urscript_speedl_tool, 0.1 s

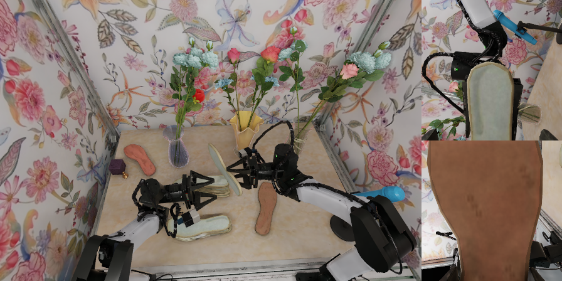R 55 627 383, -100 6 -5, 7 99 -14, 55. L -10 621 323, 100 -7 6, 8 98 -18, 80. Camera 883, -2 76 65, 100 2 0

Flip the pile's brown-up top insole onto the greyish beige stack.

speedl(in_tool([0.001, 0.009, 0.003, -0.03, 0.02, 0.02]), a=5) # right
rq_move(147) # right
speedl(in_tool([0.000, 0.000, 0.000, 0.00, 0.00, 0.00]), a=5) # left
rq_move(34) # left
